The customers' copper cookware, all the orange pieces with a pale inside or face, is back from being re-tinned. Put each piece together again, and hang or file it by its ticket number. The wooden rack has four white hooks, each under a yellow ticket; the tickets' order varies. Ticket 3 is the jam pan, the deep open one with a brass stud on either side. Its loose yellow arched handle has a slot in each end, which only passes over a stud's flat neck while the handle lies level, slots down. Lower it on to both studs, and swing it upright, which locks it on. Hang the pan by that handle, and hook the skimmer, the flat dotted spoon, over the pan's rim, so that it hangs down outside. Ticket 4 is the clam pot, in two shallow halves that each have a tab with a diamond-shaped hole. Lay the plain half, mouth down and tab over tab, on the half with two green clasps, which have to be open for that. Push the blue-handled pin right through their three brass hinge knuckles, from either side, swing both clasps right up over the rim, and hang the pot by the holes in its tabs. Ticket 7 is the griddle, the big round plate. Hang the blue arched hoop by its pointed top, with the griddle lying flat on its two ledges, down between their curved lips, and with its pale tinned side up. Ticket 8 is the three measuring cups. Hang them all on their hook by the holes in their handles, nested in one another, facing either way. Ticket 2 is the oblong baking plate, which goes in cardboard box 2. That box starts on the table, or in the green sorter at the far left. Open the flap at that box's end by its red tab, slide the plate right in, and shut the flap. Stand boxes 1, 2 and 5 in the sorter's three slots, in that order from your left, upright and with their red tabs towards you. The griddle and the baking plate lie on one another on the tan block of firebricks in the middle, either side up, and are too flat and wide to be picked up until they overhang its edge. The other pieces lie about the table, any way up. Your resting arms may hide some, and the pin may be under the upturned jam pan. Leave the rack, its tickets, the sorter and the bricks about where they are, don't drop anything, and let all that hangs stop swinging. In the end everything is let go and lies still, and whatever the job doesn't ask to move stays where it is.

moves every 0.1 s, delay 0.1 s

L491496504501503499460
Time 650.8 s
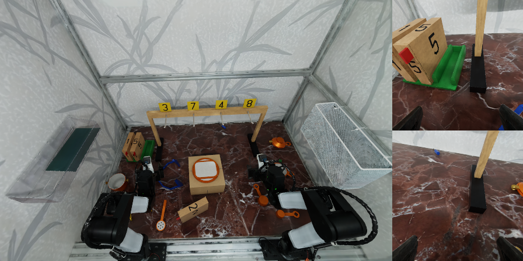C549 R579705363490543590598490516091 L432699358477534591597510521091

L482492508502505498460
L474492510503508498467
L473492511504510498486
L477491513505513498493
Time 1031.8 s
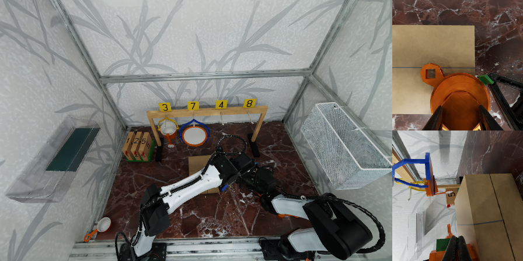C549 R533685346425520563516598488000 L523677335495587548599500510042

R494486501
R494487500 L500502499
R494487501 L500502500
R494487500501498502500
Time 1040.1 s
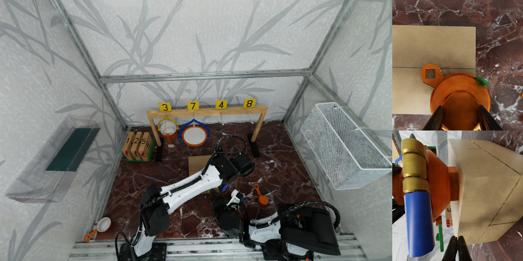C549 R512691322462518591507598483000 L523677335495587549599499512042

R495479500
R498480503
R500482505
R501484507
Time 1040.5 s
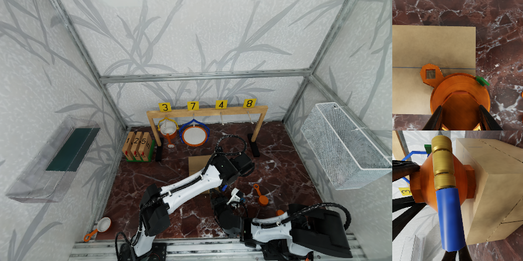C549 R512687322461518590507598483000 L523677335495587549599499512042

R502484509
R503486509
R503487509
R502489508
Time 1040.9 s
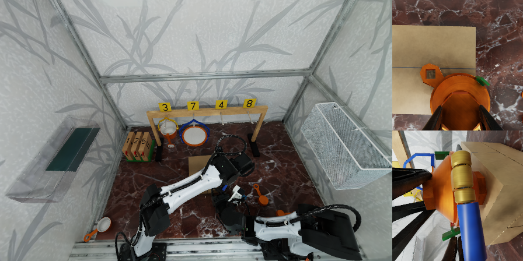C549 R514684325461519590507598483000 L523677335495587549599499512042

R500491505
R499493504
R500493503
R500493503
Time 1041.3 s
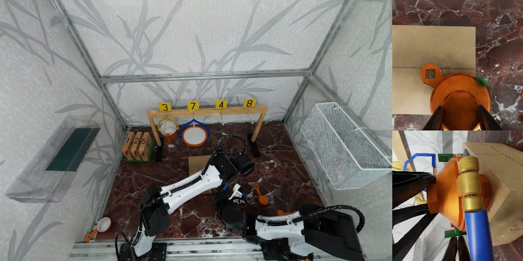C549 R514684325460519590508598483000 L523677335495587549599499512042

R500493503
R500493503
R500493503
R500494503
R501495503
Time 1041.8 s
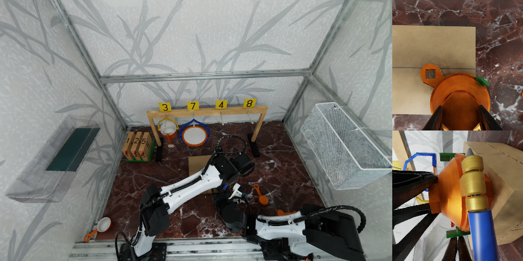C549 R513683325460519590508598483000 L523677335495587549599500511042

R501497502
R502498502
R502498502
R502498502
R501498501
R501498501
R501498501
R502499501
R502499501
R502499501
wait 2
L500502499
L500502499
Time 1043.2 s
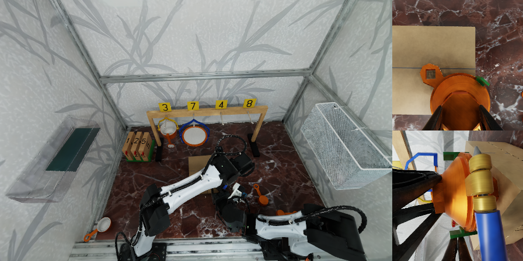C549 R513682326460519590507598483000 L523677335495587549599500511042

hold
R504498488
R507496475 L500502499
R509498469498500499500 L500502499
R510509468494498496500
R513522475489495491500
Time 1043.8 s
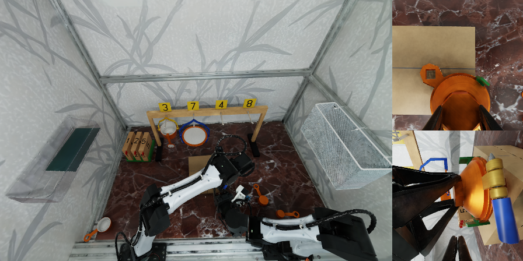C549 R517675321463514592500599485000 L523677335495587549599500511042

R517531481486493488500
R521535483484491487500
R521539481483489487500
R522542480480487486540 L500502499
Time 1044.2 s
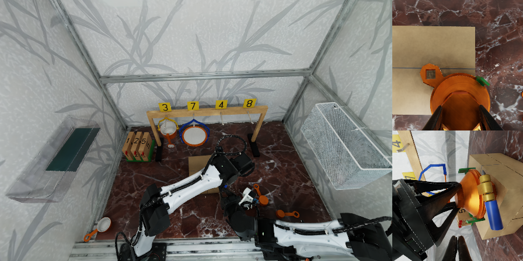C549 R524674318463522590502597477000 L523677335495587549599500511042

R523543479478486485540
R525544478476485484540
R527546477474485483527
R529548470472484483519 L500502499
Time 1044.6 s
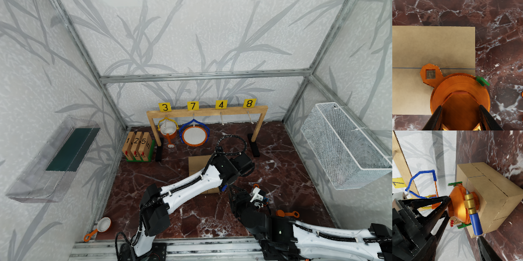C549 R534677317461536585509593465059 L523677335495587549599500511042

R530547463471483483506 L500502499
R521541463474484486500
R524537466473484486500
R529535469471485486500
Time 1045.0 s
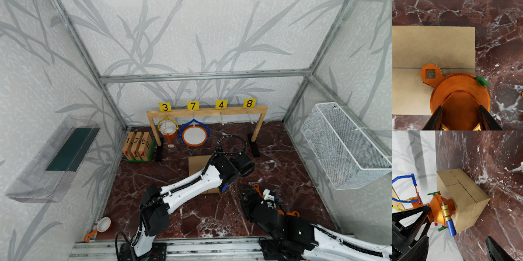C549 R545683312459553574520584450064 L523677335495587549599500511042

R523530473475486488500
R523529471474483489500 L496490499
R523529471472480489500 L492478499
R519524474476482492500 L493476499
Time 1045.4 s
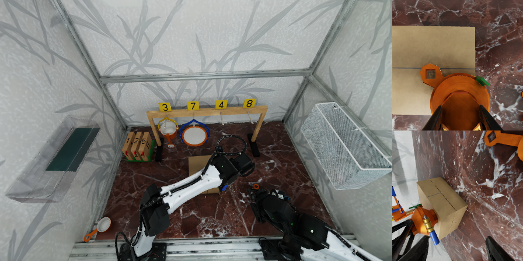C549 R559688312467570563527571435064 L523677336495587548599500511042

R516521472475478494500 L497466504504502502490
R514521471473475495500 L501456509510505503490
R512518475476479497500 L501455510512505503490
R509517474475476498500 L500453514518507504490
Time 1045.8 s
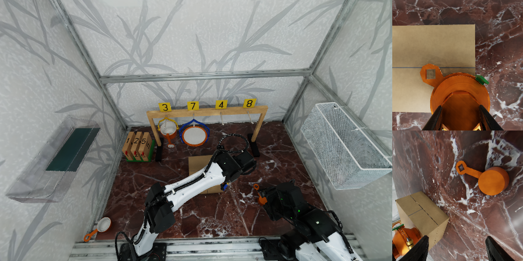C549 R572692312474584549534555424064 L525676336492588546600504508042

R510516474475475500500 L500452517523508505490
R508511479479480502500 L500453518523507504490
R510511479478480502500 L501453521526508504490
R512510478478480503500 L501452523529509504490
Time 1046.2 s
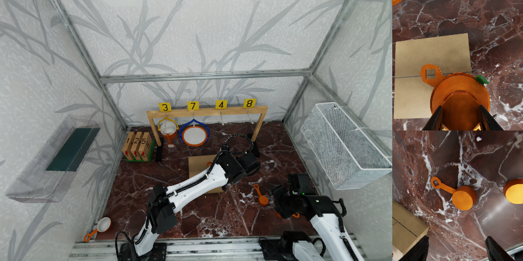C549 R581696309476593528547536419065 L526674338490583555599512500042

R508506482482485504500 L500453520526507502490
R504508484483486505500 L502442521529508500490
R502509484484486505500 L502437523531508500490
R507508486484489504500 L502434524534510501490
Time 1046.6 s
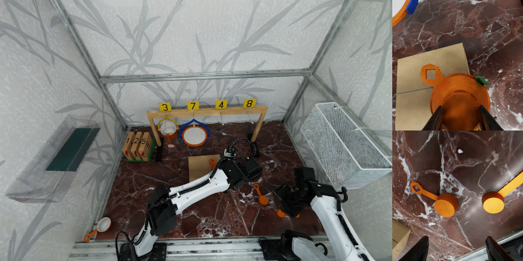C549 R589698308478597512554522419065 L527676340489574566597522491042

R508508486484491503500 L503432524536510501490
R507507485484491503500 L503429523537510501490
R500504486487493504500 L503429519531506497490
R493502487490495506500 L502430516525502493490
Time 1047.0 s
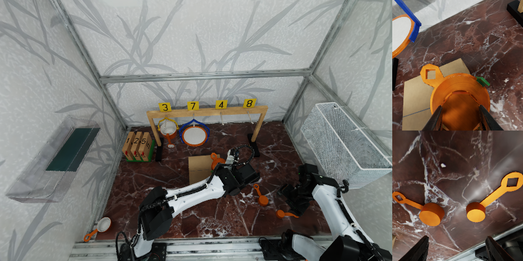C549 R596701308482598500559511420065 L528676344493560580592535481042

R494502486489495506500 L502427516527502493490
R492501487490496507500 L498429513525500492490
R497503487487496506500 L496425515529502494490
R493503487489497507500 L498421514526500491490
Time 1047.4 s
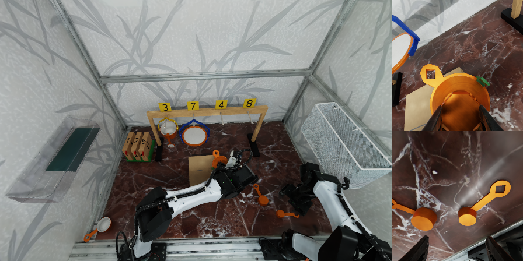C549 R599701307485599496561506421065 L529676346497552585588542477042

R490502487490498507500 L497422511523498489490
R486501488492498508500 L497422510519496486490
R484500489493498509500 L494425508517495486490
R483500489493499509500 L492428506516494486490
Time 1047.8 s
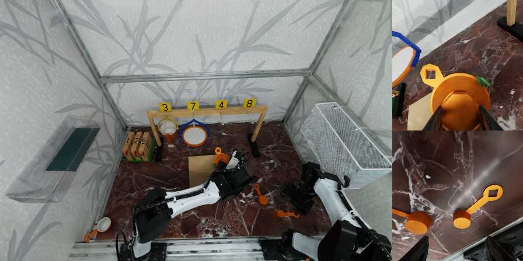C549 R601702307486599493562503422065 L530675348500547588586545476042

R490502488489498508500 L493424509522498489490
R491502489490499507500 L493429509521498489490
R493501493493499505500 L494437510523501494490
R493499494497500504500 L497448511524504499490
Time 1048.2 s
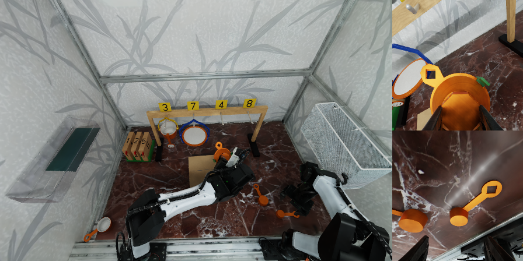C549 R600703305484598486563500423065 L530663349504535594587545480042

R493498495497500504500 L497456511526507502490
R493498495498500504500 L496455512528508502490
R493498495498500504500 L498448513529509499490
R494499496498500503500 L501442512530511497490
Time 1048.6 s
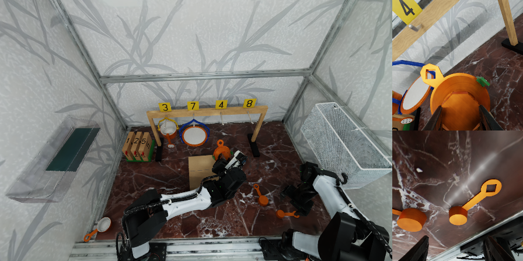C549 R600703304483597485564499423065 L529666352509520598577561480042

R495500497499500503500 L505441511531513496490
R496500499 L506447509531514497490
R498500500 L507457511531514499490
L507468512530515501490
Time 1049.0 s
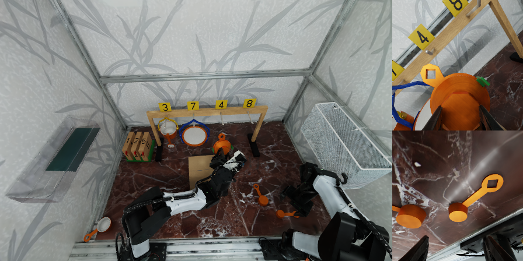C549 R599702304481597484564500423065 L529660356520499598572569486042

L506474512525513500490
L504473510519510497490
L503469507516509493490
L503469504513508492490
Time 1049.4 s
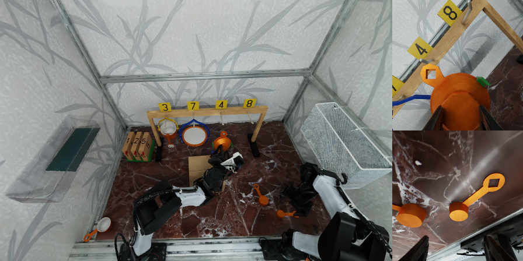C549 R599702304480597484564500423065 L529663362527489596565576490042

L503472504511507492490
L502475505510506492490
L502476505509505492490
L502476506509505492490
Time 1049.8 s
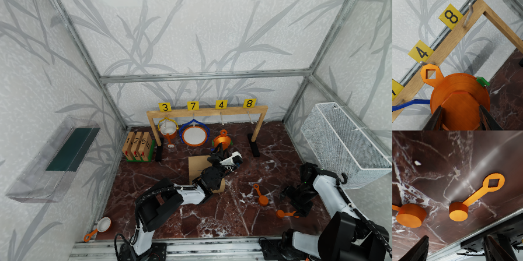C549 R599702304480597484564500423065 L529664364530487595564576490042

L502473504509505492490
L503470502510505491490
L503467500510504491490
L504466499509504491490
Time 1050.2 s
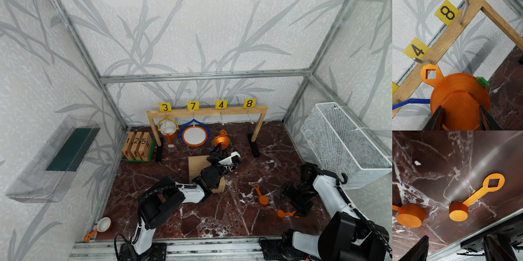C549 R599702304480597484564500423065 L529666365531487594563577490042

L503466499509504491490
L503466499509504490490
L502468499508503491490
L500476498506502493490
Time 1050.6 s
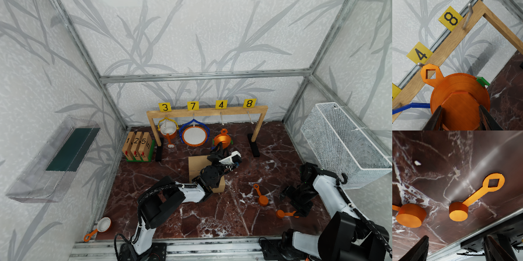C549 R599702304480597484564500423065 L530661366532481593566574492042

L499485498504501496490
L499493499
L499496500
L499498500
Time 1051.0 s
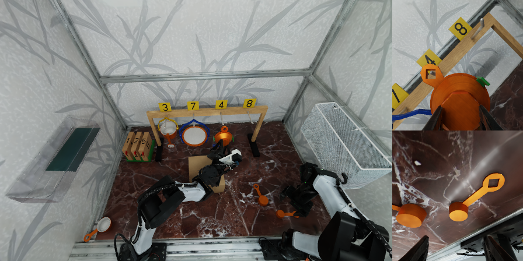C549 R599702304480597484564500423065 L530658365532477592569572494042

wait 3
L500495493
L500492486
L500492486
L498495494
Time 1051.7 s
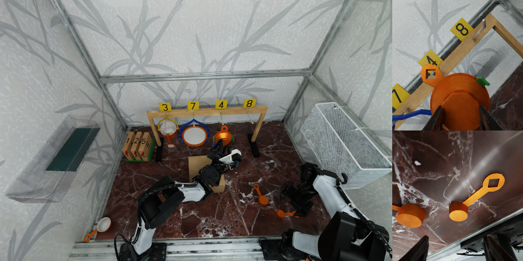C549 R599702304480597484564500423065 L530655364532475592570572495042

L498502502
L497508507
L498508507
L499508509
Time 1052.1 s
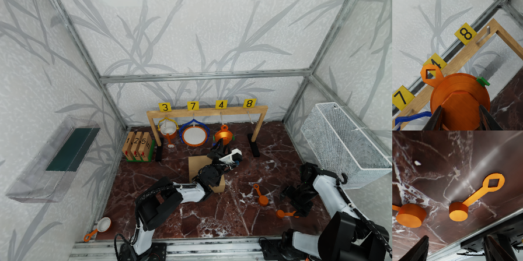C549 R599702304480597484564500423065 L529654365531475591570571496042

L502509509
L504510510498501502490
L505512511498501502490
L505516510497501503490
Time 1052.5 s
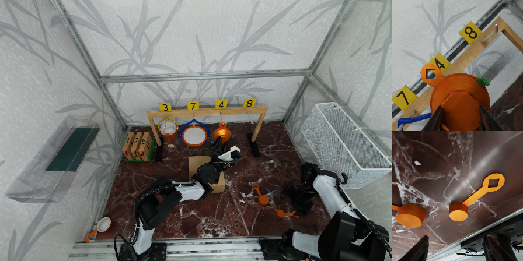C549 R599702304480597484564500423065 L528652367530472591571570497042

L506520507496502503490
L506520505496502504490
L507519503496502503490
L506519503496501503490
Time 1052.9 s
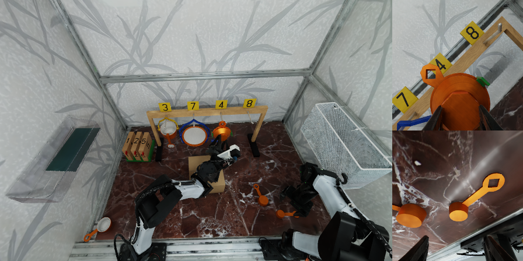C549 R599702304480597484564500423065 L528652368531472591571570497042

L506519503495501503490
L505517503496501503490
L504511502497501502490
L502504500
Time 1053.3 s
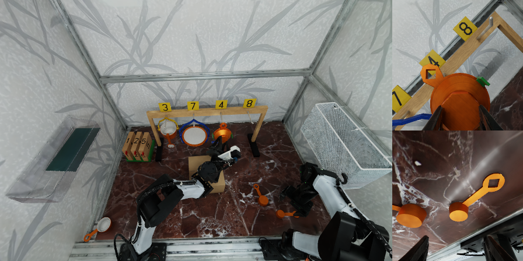C549 R599702304480597484564500423065 L529657369533477592569572494042

hold
L499498500
L499498500
L499498500
L499498500
L499498500
L499498500
L499498499
L499498499
L499497500
L500496493
L500495488
L500495484500500500490
L498495486
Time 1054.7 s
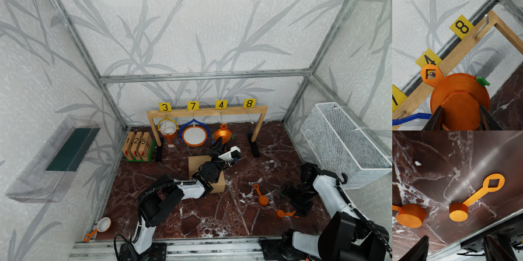C549 R599702304480597484564500423065 L530657368533478592569572493042

L496495491
L493491498
L492491501
L493491503
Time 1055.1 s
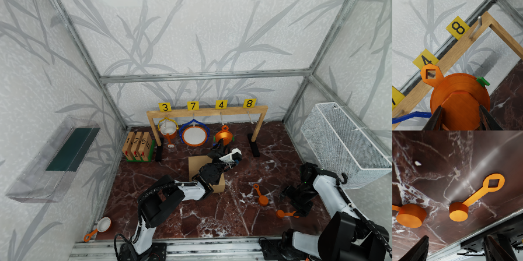C549 R599702304480597484564500423065 L531658367534479592568573492042

L493492505
L495492505
L497492503
L500492501
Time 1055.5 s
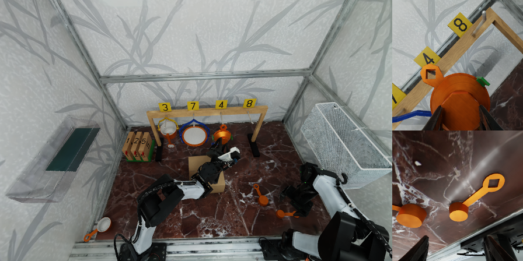C549 R599702304480597484564500423065 L529658369533478592568573493042

L500493500
L500494500
L500494499
L499495500
L499495500
L499495500
L499495500
L499495499
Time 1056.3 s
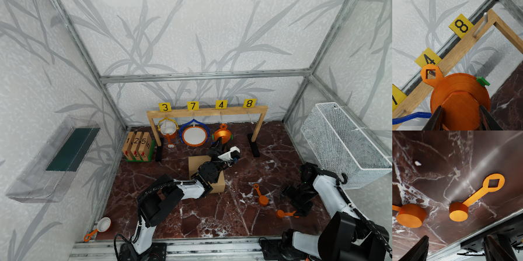C549 R599702304480597484564500423065 L529658369533478592568573493042

L499495499
L499495499
L499495499
L499497499
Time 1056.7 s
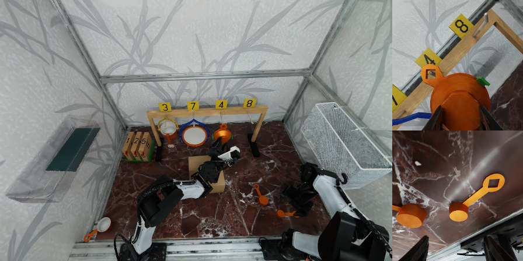C549 R599702304480597484564500423065 L529657369533478592568573493042

hold
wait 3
L500502503
L500502506
L500503507
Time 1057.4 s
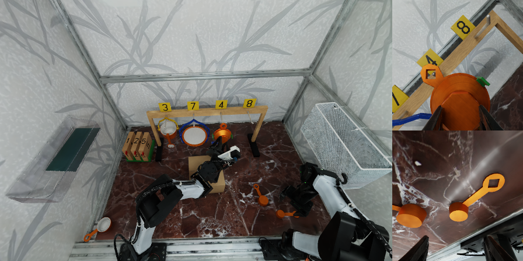C549 R599702304480597484564500423065 L529656369533477592569572493042

L501504509
L502508509
L503510509
L503513508
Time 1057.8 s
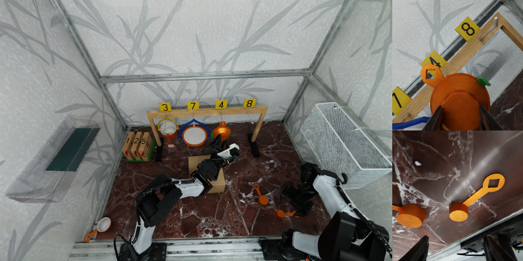C549 R599702304480597484564500423065 L528653370533475591570571494042

L502516507498500502490
L501518507497499503490
L501518507497499503490
L501518507497499503490
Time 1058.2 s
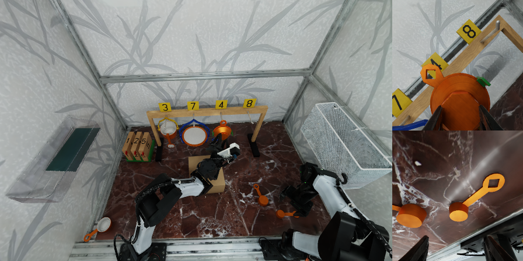C549 R599702304480597484564500423065 L529653370533474591571571494042

L501518506497499503490
L501517506497499504490
L500517506496499504490
L500516506496499505490
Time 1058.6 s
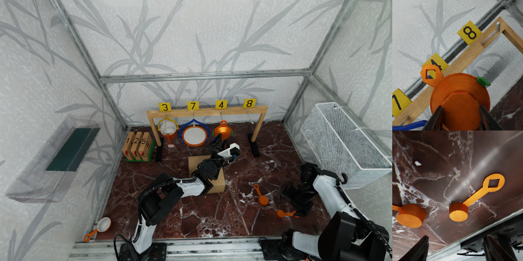C549 R599702304480597484564500423065 L529653371533472590572570495042

L499516505496499505490
L499515505496498504490
L499515505496498504490
L499516505496498504490
L499516505496498505490
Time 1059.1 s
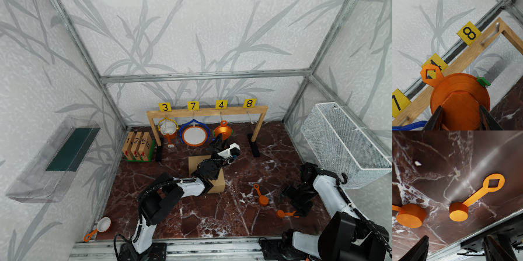C549 R599702304480597484564500423065 L529653371533472590572570495042

L499515505495498505490
L499515505495498505490
L499515505495498505490
L499516505495498505490
L499515505495498505490
L500515500495499505490
L500514495495499505490
L500514495495499505490
L501514491495499505490
L500512488495499505490
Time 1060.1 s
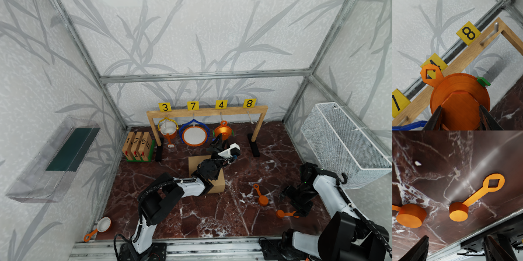C549 R599702304480597484564500423065 L530654371534473590571570494042

L499510486496499504490
L498503484498499502490
L500493480
L500492477
